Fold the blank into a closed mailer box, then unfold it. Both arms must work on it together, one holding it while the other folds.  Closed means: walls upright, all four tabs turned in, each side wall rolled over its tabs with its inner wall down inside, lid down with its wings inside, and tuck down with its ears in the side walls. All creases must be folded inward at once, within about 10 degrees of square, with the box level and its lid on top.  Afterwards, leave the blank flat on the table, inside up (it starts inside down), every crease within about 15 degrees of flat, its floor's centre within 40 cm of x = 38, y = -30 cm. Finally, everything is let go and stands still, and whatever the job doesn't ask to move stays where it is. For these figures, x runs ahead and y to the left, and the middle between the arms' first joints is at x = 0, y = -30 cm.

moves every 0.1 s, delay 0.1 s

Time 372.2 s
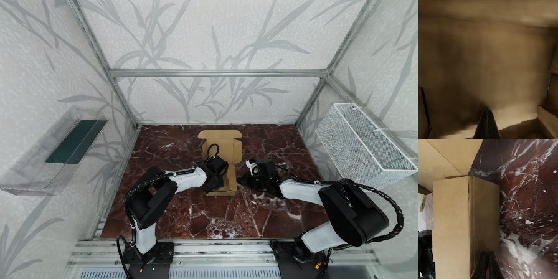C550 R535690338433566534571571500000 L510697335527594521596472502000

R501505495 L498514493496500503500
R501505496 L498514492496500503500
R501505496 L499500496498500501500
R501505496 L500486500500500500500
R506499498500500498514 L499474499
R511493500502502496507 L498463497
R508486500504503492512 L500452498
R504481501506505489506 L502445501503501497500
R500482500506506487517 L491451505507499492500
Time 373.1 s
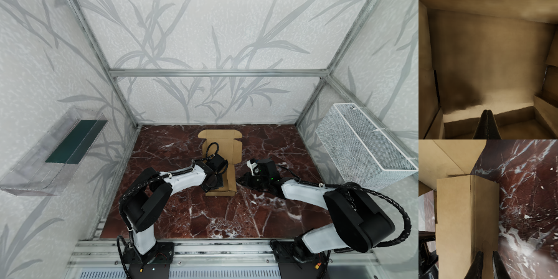C550 R536687336435568535573569501011 L508691333525595518597474502000

R500484501506507486512 L477462507510497488500
R500489503505508484514 L466470509513495485500
R500494505505508482508 L466473513515496483500
R499496505504508481512 L474470517518497481500
R500498505504509480509 L477467520520498480500
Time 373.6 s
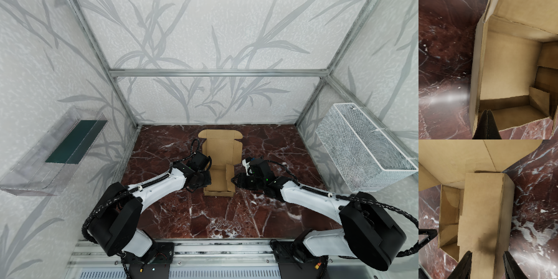C550 R531681334446574539582557506034 L494683333533590528593463508000

R505507506503509483500 L488461526523504481514
R509516507502508485500 L497456532526510483508
R513522507501508483500 L504452537529515484508
R511521507501506482500 L505452536531517485500
R508515508502505483495 L503451534531517486509
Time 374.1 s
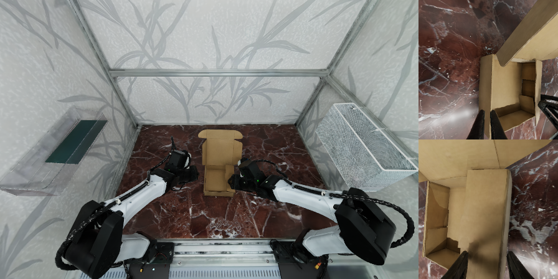C550 R529684333461582542591542504041 L485675341549575544584446498009

R508511509503505484494 L504448533532518486507
R510510508503505484493 L504445533533518486509
R510510507503504484500 L503446532533518487506
R510511506503504483492 L503449531532518488509
R511510506503504482493 L502449531532518488507
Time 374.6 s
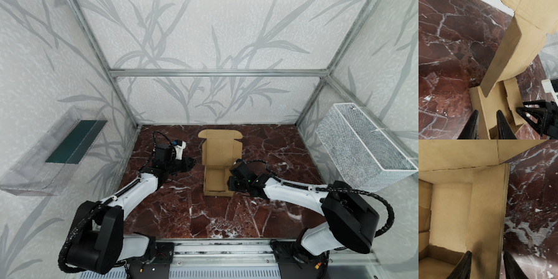C550 R528689334474586543596527504032 L481664353565553554574439471023

R511510506503503482490 L502445532534518488510
R512509506503503482494 L502439533536518487506
R513508506502503484491 L501435532537518487509
R514506505502503486494 L500436529537518488506
R514504505502503489500 L502445520531515492500
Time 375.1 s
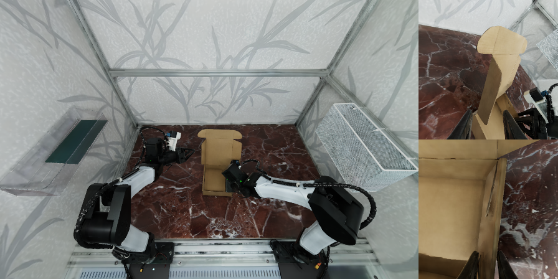C550 R528691334486589544599513504019 L479657363578531554560439448036

R513503504502503490494 L506460517524511495500
R512504505502503491494 L509472516517508497500
R511504505502502491500 L508481518513505498500
R510503505502502492500 L507483514511504499500
R510502504503502492500 L506482512510503499500
